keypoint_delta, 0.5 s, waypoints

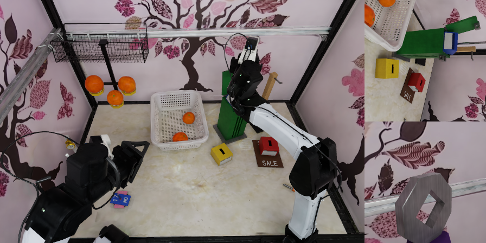R 245 410 675, 42 -20 89, 90 0 -43, 24. L -117 504 318, 47 42 78, 39 -89 24, 61. Camera 873, 0 76 65, 100 1 0

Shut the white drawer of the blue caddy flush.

R494490498525499488481499508 L500500500498504499502496501
